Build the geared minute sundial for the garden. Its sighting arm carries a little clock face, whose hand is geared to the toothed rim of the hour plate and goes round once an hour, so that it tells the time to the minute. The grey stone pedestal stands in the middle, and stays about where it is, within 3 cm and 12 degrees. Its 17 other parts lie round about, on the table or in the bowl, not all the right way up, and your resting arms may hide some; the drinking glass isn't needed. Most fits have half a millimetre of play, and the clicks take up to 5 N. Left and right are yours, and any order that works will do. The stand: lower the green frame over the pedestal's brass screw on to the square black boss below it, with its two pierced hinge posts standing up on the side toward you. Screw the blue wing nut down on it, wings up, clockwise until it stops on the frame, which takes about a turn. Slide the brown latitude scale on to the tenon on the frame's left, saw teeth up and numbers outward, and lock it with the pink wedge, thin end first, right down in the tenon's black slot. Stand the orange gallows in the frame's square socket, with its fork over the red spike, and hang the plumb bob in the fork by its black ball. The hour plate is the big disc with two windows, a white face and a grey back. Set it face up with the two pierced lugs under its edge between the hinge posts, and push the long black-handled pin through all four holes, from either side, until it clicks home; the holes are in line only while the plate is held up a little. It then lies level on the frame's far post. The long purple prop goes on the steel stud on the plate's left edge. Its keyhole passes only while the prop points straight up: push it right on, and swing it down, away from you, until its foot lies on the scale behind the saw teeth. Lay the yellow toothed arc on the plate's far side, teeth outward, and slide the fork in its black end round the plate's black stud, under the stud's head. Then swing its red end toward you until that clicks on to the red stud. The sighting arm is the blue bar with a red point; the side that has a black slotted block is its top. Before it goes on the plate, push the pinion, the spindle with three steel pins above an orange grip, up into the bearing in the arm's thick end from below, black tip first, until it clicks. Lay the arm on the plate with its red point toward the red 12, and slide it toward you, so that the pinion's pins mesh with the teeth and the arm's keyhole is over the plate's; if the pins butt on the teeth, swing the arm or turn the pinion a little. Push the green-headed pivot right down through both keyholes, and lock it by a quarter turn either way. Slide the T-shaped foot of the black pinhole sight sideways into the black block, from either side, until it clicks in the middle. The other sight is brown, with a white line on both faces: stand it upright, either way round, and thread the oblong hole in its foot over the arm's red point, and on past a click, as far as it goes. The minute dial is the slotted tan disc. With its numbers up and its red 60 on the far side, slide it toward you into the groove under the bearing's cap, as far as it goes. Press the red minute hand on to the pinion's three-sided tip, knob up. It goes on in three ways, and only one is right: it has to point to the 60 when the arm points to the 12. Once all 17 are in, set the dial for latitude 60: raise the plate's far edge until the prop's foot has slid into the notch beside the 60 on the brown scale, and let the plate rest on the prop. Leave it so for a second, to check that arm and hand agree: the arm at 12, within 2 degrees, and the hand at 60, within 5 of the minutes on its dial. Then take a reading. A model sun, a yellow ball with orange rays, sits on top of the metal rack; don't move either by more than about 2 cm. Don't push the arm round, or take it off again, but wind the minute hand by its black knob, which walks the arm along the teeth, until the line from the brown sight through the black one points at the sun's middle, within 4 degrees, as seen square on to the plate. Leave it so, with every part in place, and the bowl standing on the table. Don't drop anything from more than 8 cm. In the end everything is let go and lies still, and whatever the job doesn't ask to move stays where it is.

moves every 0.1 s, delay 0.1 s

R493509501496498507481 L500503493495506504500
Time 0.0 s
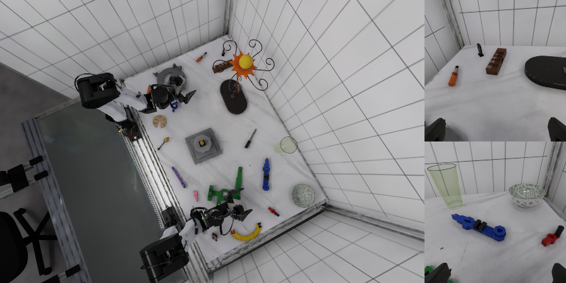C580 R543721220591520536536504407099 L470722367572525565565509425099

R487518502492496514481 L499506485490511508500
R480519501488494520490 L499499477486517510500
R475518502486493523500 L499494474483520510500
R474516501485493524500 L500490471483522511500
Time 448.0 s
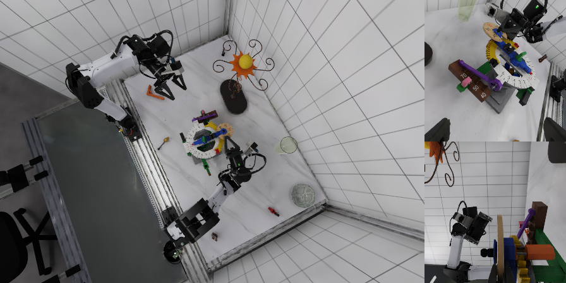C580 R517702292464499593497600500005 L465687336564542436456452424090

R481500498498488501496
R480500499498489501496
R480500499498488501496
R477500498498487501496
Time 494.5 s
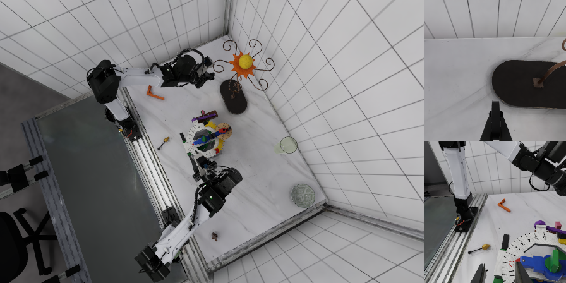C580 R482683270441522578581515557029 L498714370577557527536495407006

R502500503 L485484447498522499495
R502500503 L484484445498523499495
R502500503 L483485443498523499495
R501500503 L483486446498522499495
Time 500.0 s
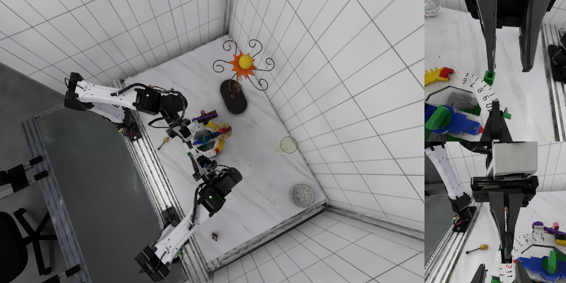C580 R482683271442523578581513557029 L476691280545554429421488440007

L493493493498504498495
L493493493498504498495
L493493493498504498495
L493493493498504499495
L494494495498503499495
L495494497
L496495498
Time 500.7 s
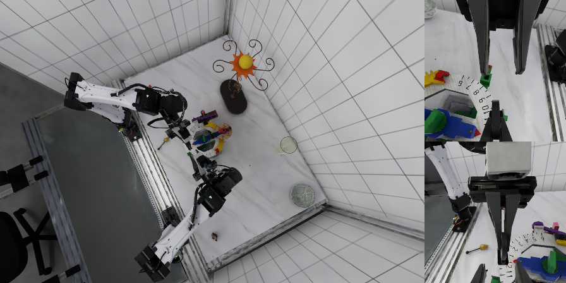C580 R482683271442523578581513557029 L476690278543553427419487443007

L496495499
L496495499
L496495499
L496495499
L496495499
L496496499
L497497499
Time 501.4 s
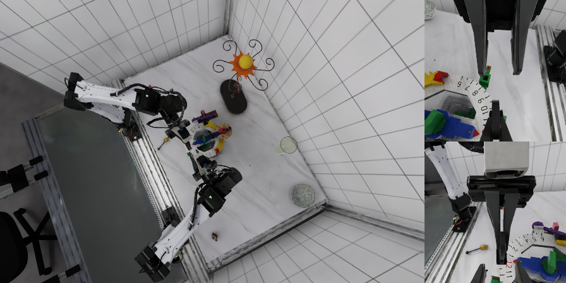C580 R482683271442523578581513557029 L475689278543552427419487443007

hold
hold
hold
R499499507500500499500
R498498513500501498500
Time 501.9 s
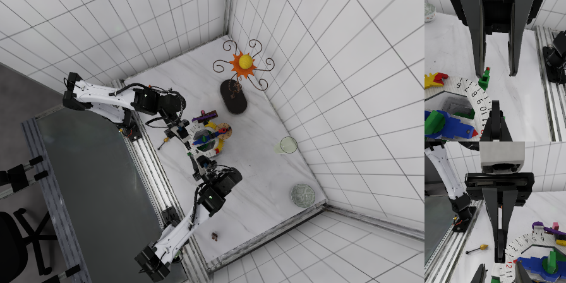C580 R482683271442523578581513557029 L475689278543552426419488443007

R499499513
R499501513
R499503511
R499504509
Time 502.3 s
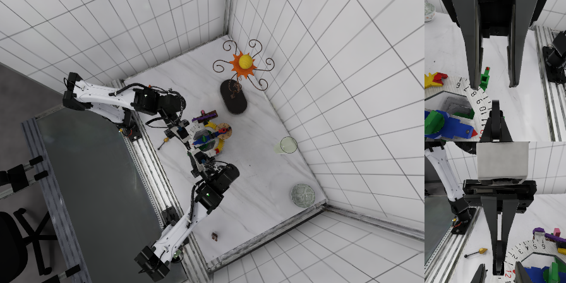C580 R480681275441523578581511558029 L475689278543552426419487443007

R498507507
R499510506
R497512506
R498511505
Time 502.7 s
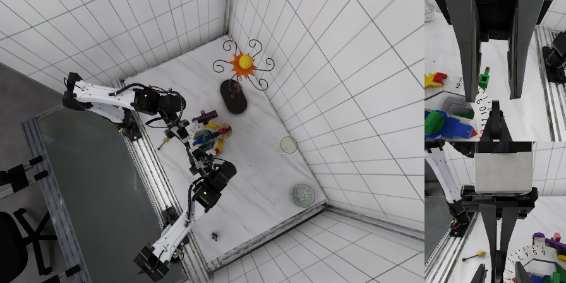C580 R478681277442523578581511558029 L475689278543552426419487443007

R497510504498501501500
R497510503
R498510502
R499510501
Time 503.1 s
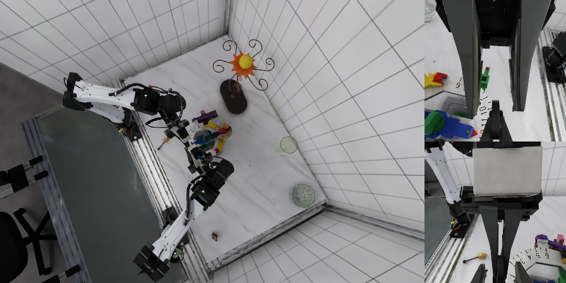C580 R477682278441522577581512558029 L475689278543552426419487443007

R501509500
R501509500
R501509499
R501509500
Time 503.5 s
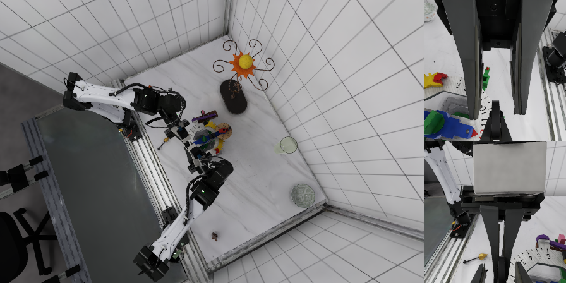C580 R477682278441522578581512558029 L475689278543552426419487443007

R501509500
R501509500
R501509500
R501509500
R501507500
R501504500
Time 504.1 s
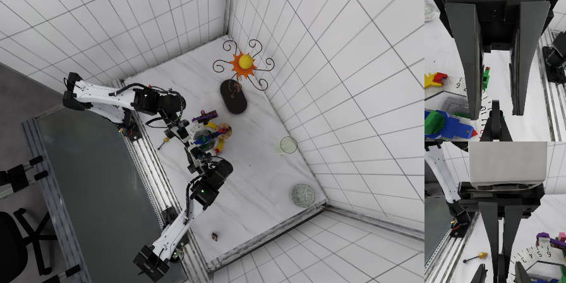C580 R477683278442523578581513557029 L475689278543552426419487443007

R501502500
hold
hold
R501501500499500500471
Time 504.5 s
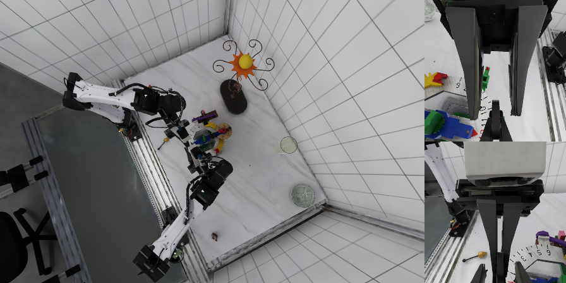C580 R477684278442523578581513557029 L475689278543552426419487443007

R500501500499500500471
R500500500500500500491
R500500500499500500495
R500500500500500500495
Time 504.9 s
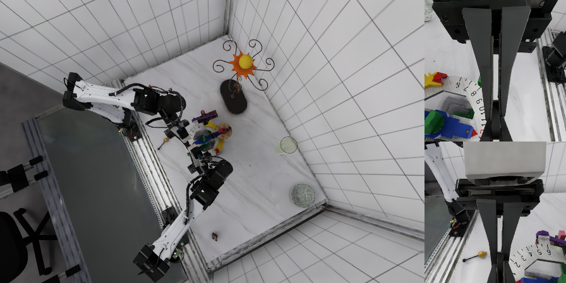C580 R477684278442523578581513557006 L475689278543552426419487443007

R501500500500500500495
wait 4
L500500500500500500514
L500500500500500500514
L500500500500500500511
hold
hold
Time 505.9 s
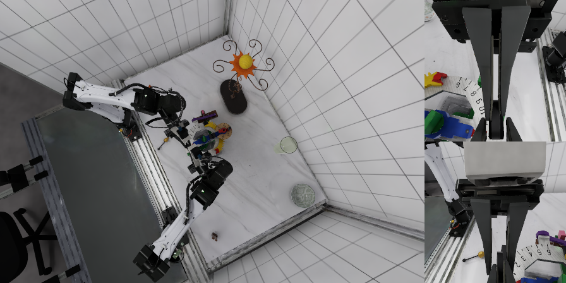C580 R477684278442523578581513557006 L475689278543552426419487443019

hold
R504494487 L492494511500500501500
R508487474500501501495 L483489522499500503500
R507486476 L484489520
R515482479504502498495 L487486526499498503500
R522484483505503496495 L490485527498496503500
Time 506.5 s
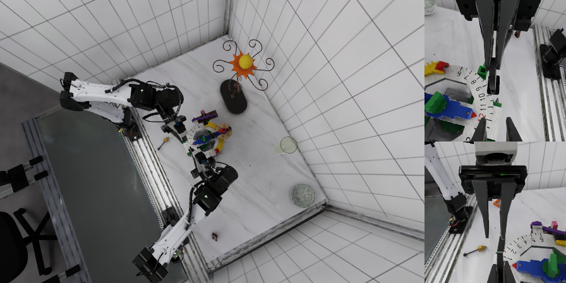C580 R481682272445525580584514553006 L470688283542553426420483443019

R530486484506505496495 L492484533497493503500
R537491492506507494495 L494487534497491504500
R537497502505506494495 L495489531496490505500
R540499511505507493495 L498492531496489506500
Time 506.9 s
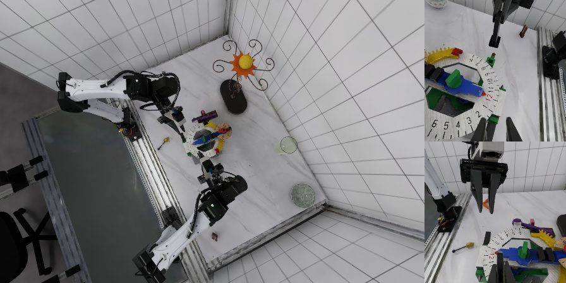C580 R492679269454524586589506546006 L468686294546554429427477435019

R534499511505506493495 L499493523497491505500
R531507517504506493495 L500495524496490506500
R529513524503505494495 L501497527495489507500
R530522530503506496495 L502499534495487509500
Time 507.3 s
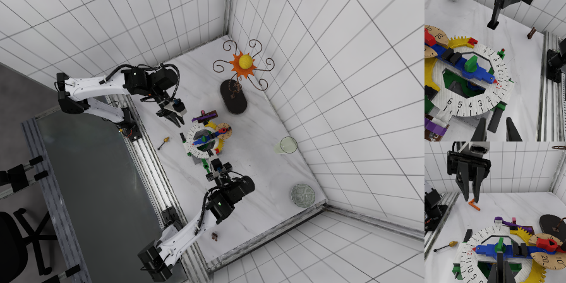C580 R502681272461524589591499541006 L468686302550555433436471429019

R524519524502505497495 L502499525496490507500
R515520521501503499495 L502500528495489509500
R509523520 L502503535494486511500
R505524517500501501495 L502503536494486510500
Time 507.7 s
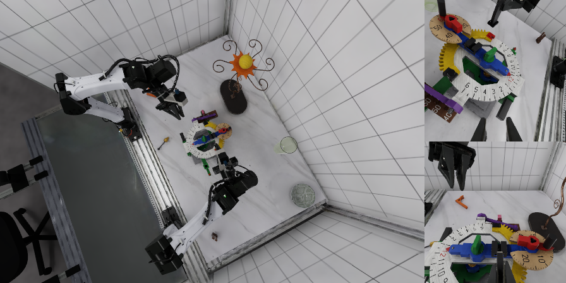C580 R507686279464523590592496538006 L468687312554556438449464422019

R502522513498501502495 L502504534495486510500
R501513509498502502495 L501504529496488509500
R500507507 L502503529497488508500
R499507506499501502495 L502503527498489508500
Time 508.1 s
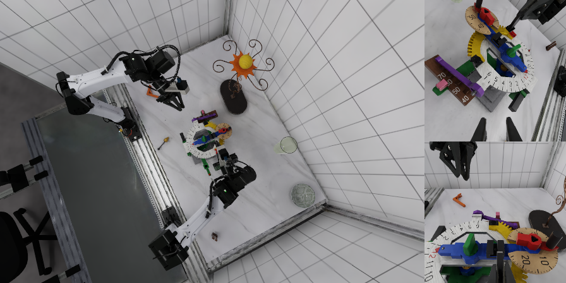C580 R507691282464524590593498537006 L468688321558558443462457418019

R499508504 L502503522499491507500
R499507504 L502503520499493506500
R498508504 L502502518499493505500
R497508504498500502495 L502502518499494504500
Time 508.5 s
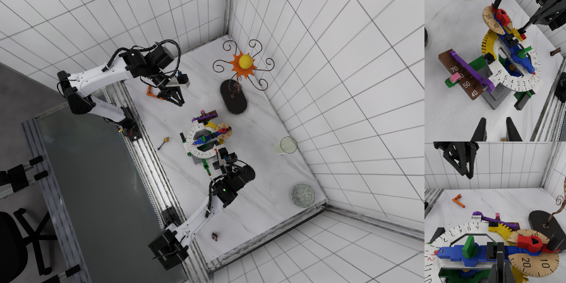C580 R507691282464524590593498537006 L468688325559559445469453417019

R497508504 L502501517499494504500
R498507504 L502501518500494503500
R498507504498499502495 L502501517500494503500
R498507503 L502501515500495503500
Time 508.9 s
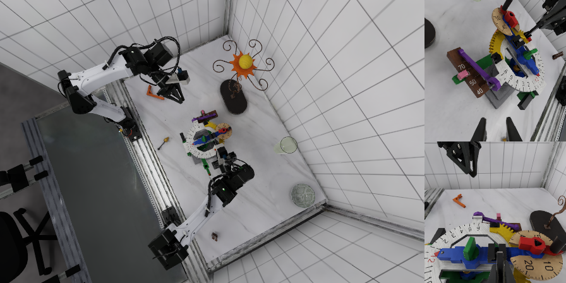C580 R506691283464524590593498538006 L467688328561559447474452416019

R499507503 L502501512500496503500
R500506503 L502501510500497503500
R500506503 L502501509500497503500
R500506503 L502501509500498502500
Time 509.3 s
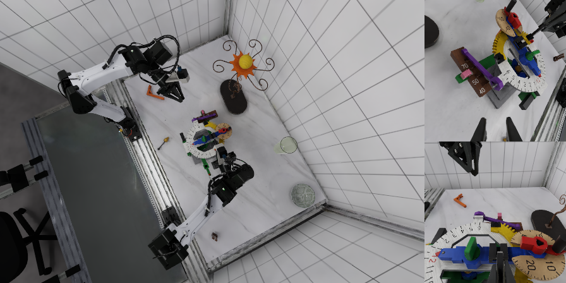C580 R506692283463525590593499538006 L467688329561559447475452416019

R500505503 L503501509500498502500
R500505503 L503501509501498502500
R500505503 L503501508
R500505503 L502500508
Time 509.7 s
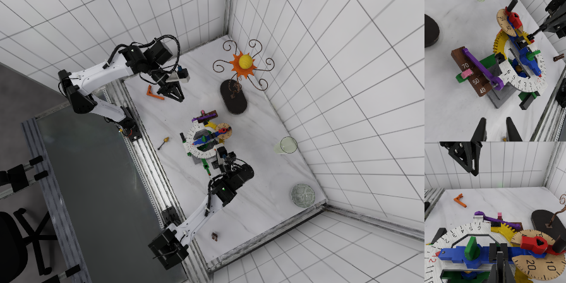C580 R505692283463525590592500538006 L467689330561559447475451416019

R500505503 L502501508
R500504503 L502501508
R500502502 L502501508
L502501508
R501498500 L502501508
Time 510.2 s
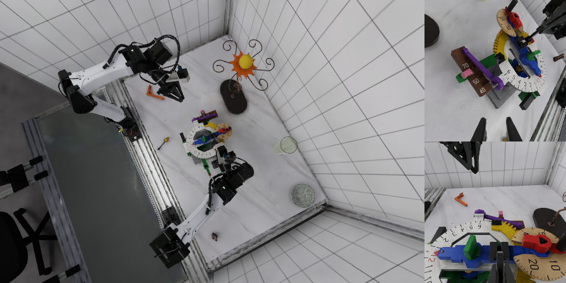C580 R505693284462525589592501539006 L467688330561559448475451416019

L502501507
L501501505
R501498500 L500501502
R501498500
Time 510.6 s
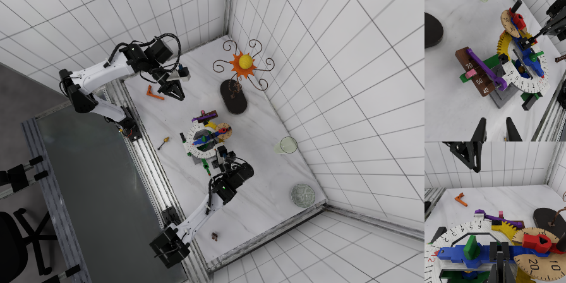C580 R505693284462525589592501539006 L468689331561560449477451416019

R501498500
R501498500
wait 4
R500498501502501499495
R499496503504501498495
R498499503503501499495
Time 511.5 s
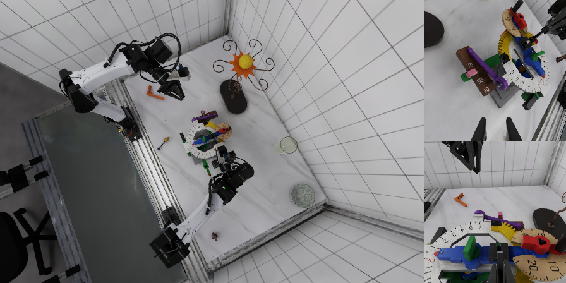C580 R506692284463524590592500538006 L468689331561561449477452415019

R496504503501500501495
R495505502
R496505501
R497506501
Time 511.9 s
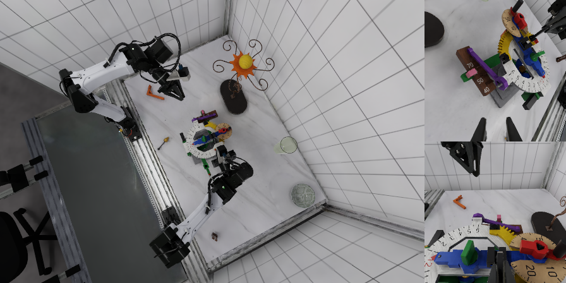C580 R505692285463523590592499538006 L468689331561561449477452415019

R497506500
R497507500
R497506500
R497507500
R497507500
R497507500
R497507500
R497507500
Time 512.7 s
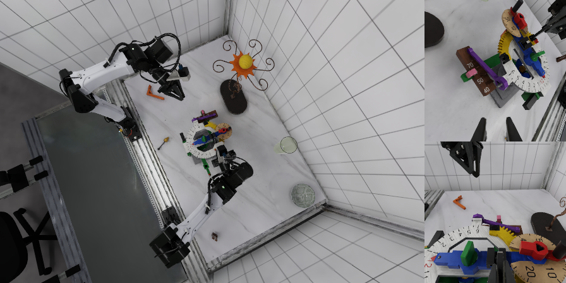C580 R505692285463523590592499538006 L468689331561561449477452415019

R498506500
R499503500
hold
hold
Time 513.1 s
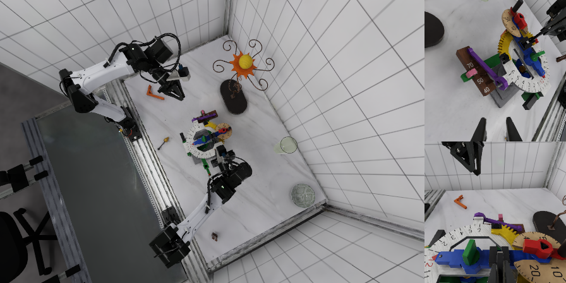C580 R505693285463523590592500538006 L468689331561561449477452415019

R500502501499501500495
R500504502498502499495
R500502503499501499495
R500500504501501498495
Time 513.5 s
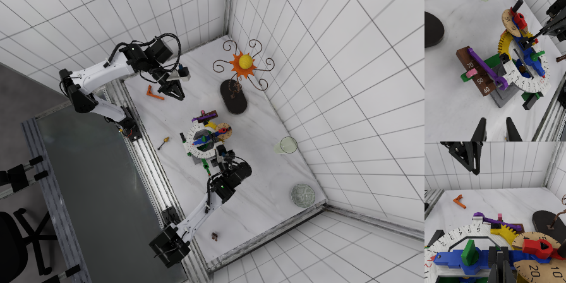C580 R504694285463524590593500538006 L468689331561561449477452415019

R500498504
R500498504
R500497504
R501496505
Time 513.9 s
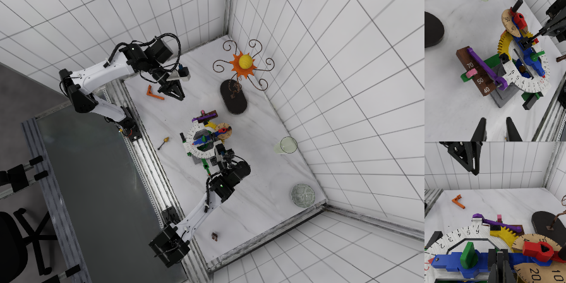C580 R504693286464524590593499537006 L468689331561561449477452415019

R501495505501499498495
R501494506501499497495
R502491507502499497495
R502490507502500497495
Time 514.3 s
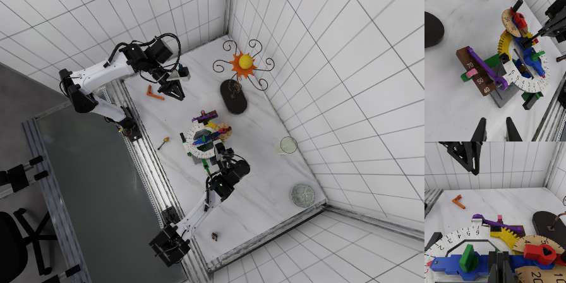C580 R504694288463524590593499538006 L468689331561561449477452415019

R502491507502500497495
R502491507502500497495
R501490507503499497495
R500489506503499498495
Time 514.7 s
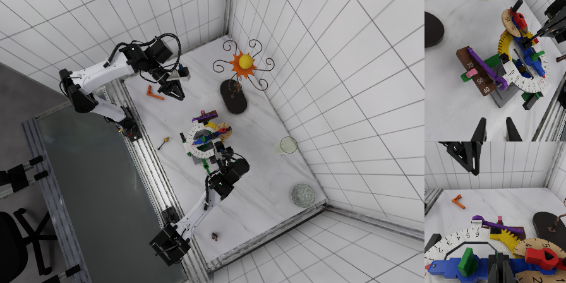C580 R503694289463525590592499538006 L468689331561561449477452415019

R501489505503499498495
R501489505503499498495
R501489504503499497495
R501490504503499497495
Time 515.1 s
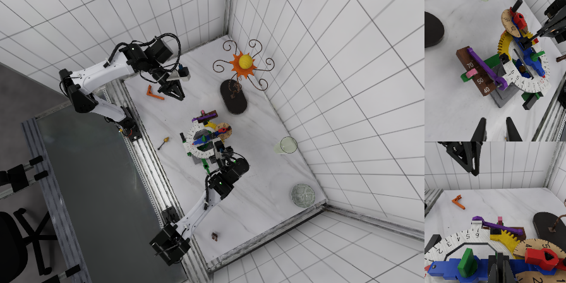C580 R503694289463524590592499538006 L468689331561561449477452415019

R501490504503499497495
R501489504503499497495
R501490504503499497495
R501490504503499497495
R501490504503499497495
R501490504503499497495
R501490504503499497495
R501490504503499497495
R501490502503499497495
R502490502503500497495
R502490501503500497495
